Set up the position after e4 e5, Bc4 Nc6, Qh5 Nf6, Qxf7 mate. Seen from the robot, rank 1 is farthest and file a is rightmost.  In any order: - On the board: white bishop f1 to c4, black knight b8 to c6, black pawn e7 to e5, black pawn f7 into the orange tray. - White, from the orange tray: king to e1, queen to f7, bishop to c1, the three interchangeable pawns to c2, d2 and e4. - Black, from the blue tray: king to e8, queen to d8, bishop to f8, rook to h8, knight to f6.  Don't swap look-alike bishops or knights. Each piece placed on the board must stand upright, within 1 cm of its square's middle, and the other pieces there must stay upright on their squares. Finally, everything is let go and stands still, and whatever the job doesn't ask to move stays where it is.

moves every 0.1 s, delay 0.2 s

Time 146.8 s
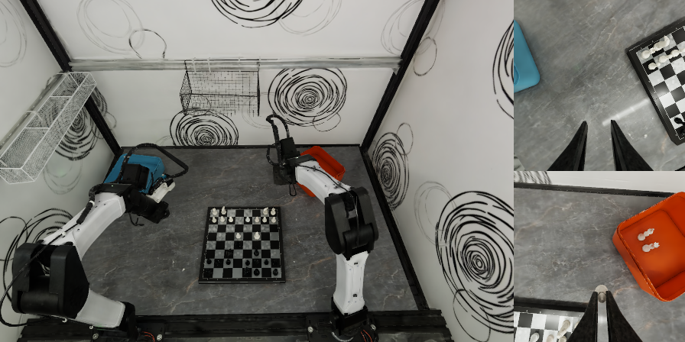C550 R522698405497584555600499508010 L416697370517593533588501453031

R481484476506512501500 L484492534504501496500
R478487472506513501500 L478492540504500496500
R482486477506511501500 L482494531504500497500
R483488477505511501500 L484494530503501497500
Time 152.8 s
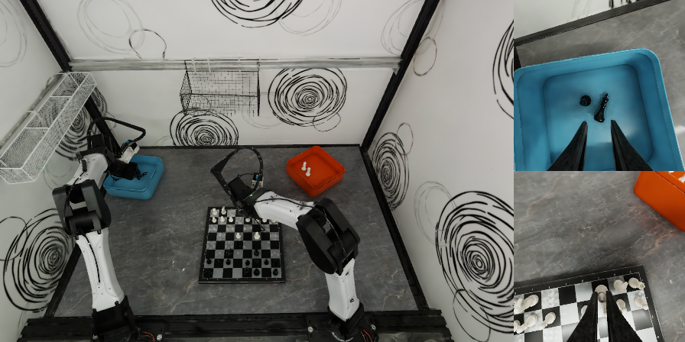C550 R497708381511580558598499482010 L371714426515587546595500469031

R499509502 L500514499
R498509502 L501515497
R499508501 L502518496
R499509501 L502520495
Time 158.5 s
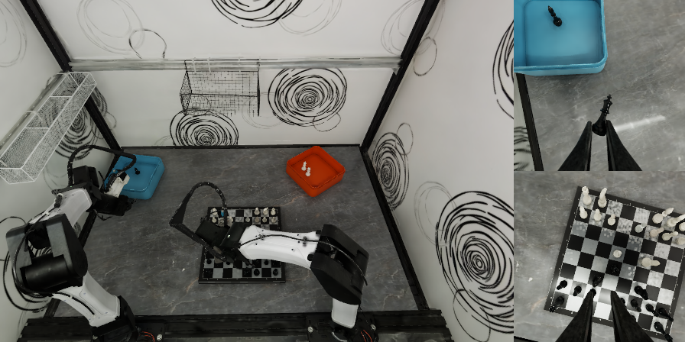C550 R476704339489588545596498527023 L381704377513589543598495481019

R495511488498495501500 L500506469505494504500
R496510492498496501500 L499506474505494504500
R497509494498497500500 L496501486505495504500
R498507495498497500500 L495501493505496504500
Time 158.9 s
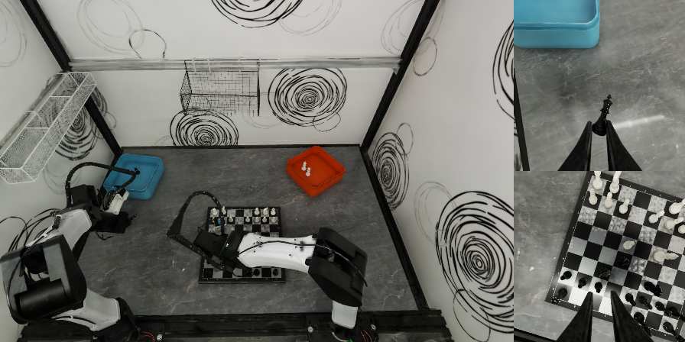C550 R474707335487589544595499531023 L384709364511590543599495485019

R499506495498497499500 L494503496505496504500
R500506495498497499500 L495506494504497504500
R500506495498497498500 L495504495504497504500
R501506495498497498500 L495500499505497504500
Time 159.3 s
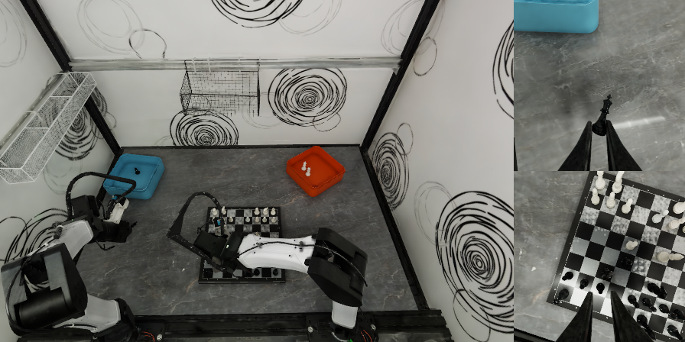C550 R473707335485589544595500531023 L384713359510589544599496487019

R501506495498497498500 L494496502505497504500
R501506495498497498500 L494496503505497504500
R501506495498497498500 L494498503505497504500
R501506495498497498500 L494500502504498504500
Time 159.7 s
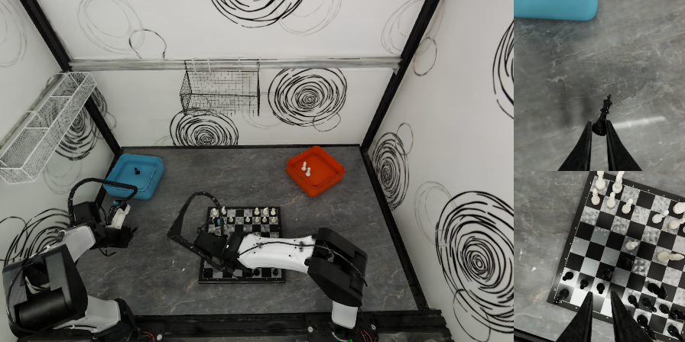C550 R473707335485589544595500531023 L385716357509589544599496487019

R501506495498497498500 L494501502503498504500
R501505496 L494499503503498503500
R501503498 L494499503503498503500
R500502499 L495499502502498503500
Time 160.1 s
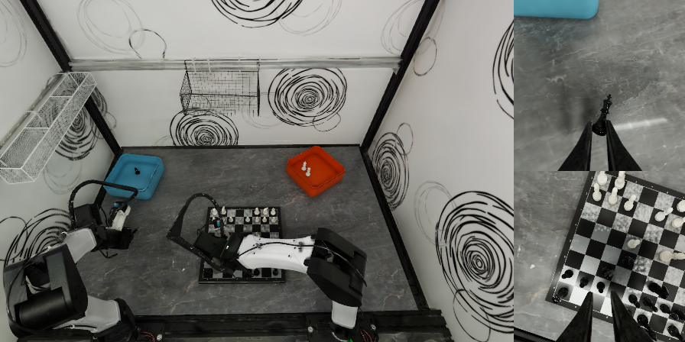C550 R473708334485589543594500533023 L384717357509588546599497488019

L496499501502498503500
L496498501501498503500
L496498501501498502500
L496497501501498502500
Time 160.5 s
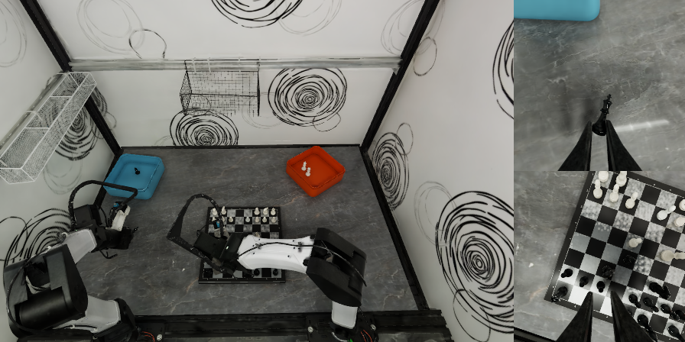C550 R473708334485589542594499534023 L384718357508588547599497488019

L496497501501498502500
L496497501501498502500
L496497502501498502500
L496497501501498502500
L496497501501498502500
L496497501501498502500
L496497502501498502500
L496497501
L497497502
L498497502
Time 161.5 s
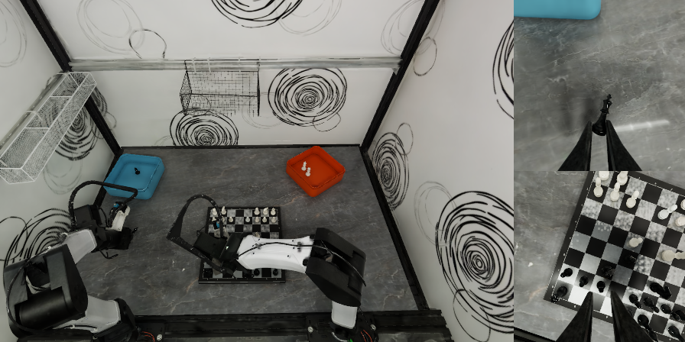C550 R473709334485590542594499534023 L384718357507588547599498488019

L497497502
L498497502
L498497502
L498497502
L498497502
L498497502
L498497502
L499497501
L500497501
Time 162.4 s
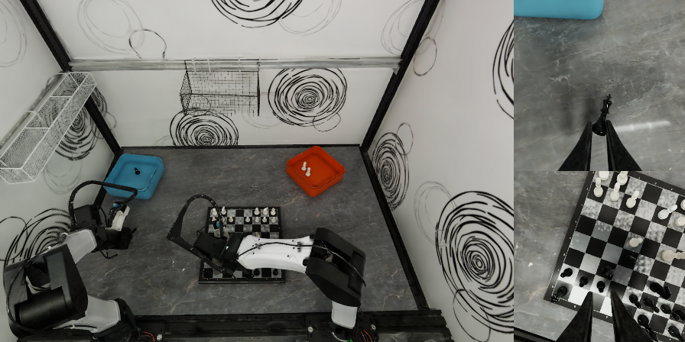C550 R473709334485590542594499534023 L383718357506588547599498490019

L500498501
R500505500 L500502501
R500510499 L500506501
R500512499 L500508500
R501513499 L501510500
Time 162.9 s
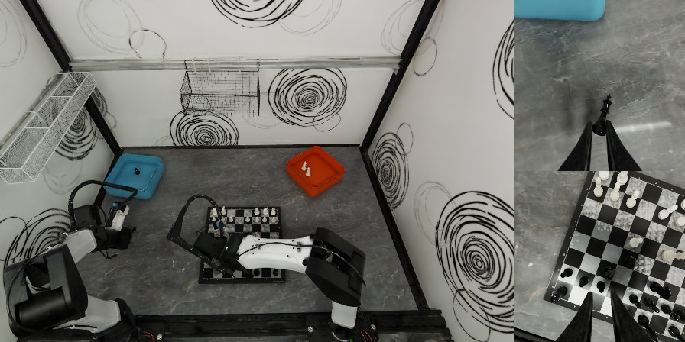C550 R473709334485590542594499534023 L383718357505588547599499490019

R500511500 L500511500
R499509500 L501511500
R499509500 L501511500
R499510500 L501510500
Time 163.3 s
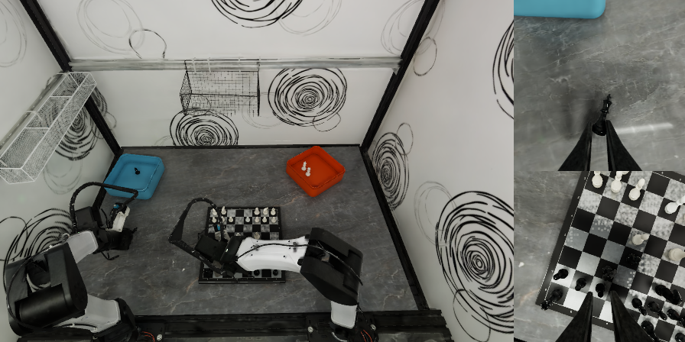C550 R474713333486590542594499534023 L383720357505588548599500490019

R499508500 L500509500
R499505500 L501507500
R500502500 L501505500
L501504499
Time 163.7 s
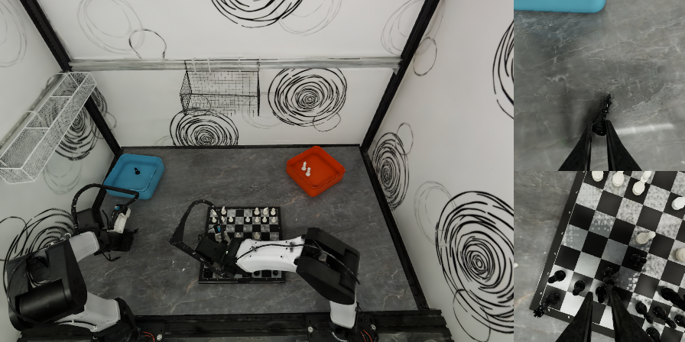C550 R474715333486590542594499534023 L383722357505587548600500490019

L501504498
L502505498
L502505498
L502505498
L501505498
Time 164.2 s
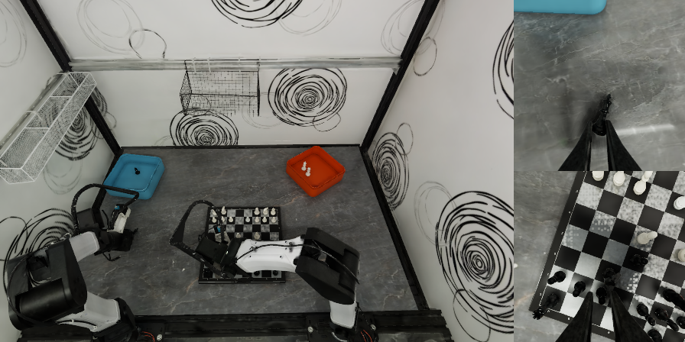C550 R474716333486590542594499534023 L383722358505587549600500490019

L501504498
L501504498
L501503499
L501503498
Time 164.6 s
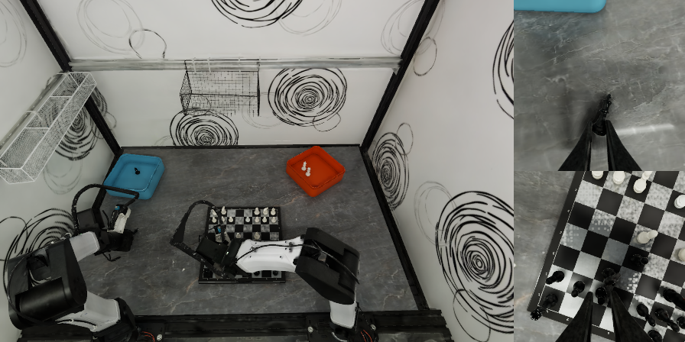C550 R474716333486590542594499534023 L383722358505587548600500490019

L502503498
L501503498
L501503499
L501503499
L501503499
L501503499
L501503499
L501503499
L501502499
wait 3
R499499500500500501495 L501500499500501500515
R499499500500500501495 L501500499500501500515
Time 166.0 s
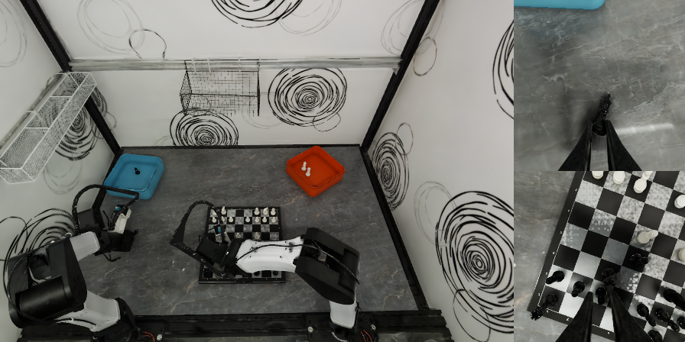C550 R474716333486590542594499534023 L383723357505588548600499490019

R499499500500500501494 L501500499500501500509
R499498500500500501494 L501500500
R499498500500500501494
R499498500500500501495
